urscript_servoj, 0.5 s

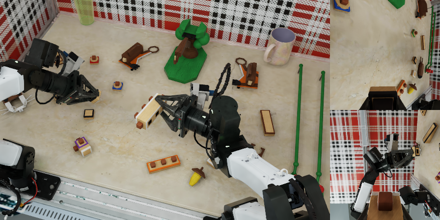R joints 35 56 20 36 -39 91, 192 -41 238, 27 96 0, -1 0 -100, 31. L joints -5 60 38 -32 38 -31, 248 181 142, 41 -65 -63, 4 -68 73, 30. Camera -397 -216 952, 62 17 -77, 27 -96 0
servoj([0.6058, 0.9758, 0.3490, 0.6343, -0.6867, 1.5943]) # right
rq_move(171) # right
servoj([-0.0815, 1.0392, 0.6692, -0.5666, 0.6655, -0.5412]) # left
rq_move(173) # left

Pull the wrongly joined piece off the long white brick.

rq_move(255) # right
servoj([-0.0385, 1.2381, 0.6766, -0.7281, 0.0216, -0.0716]) # left
rq_move(255) # left
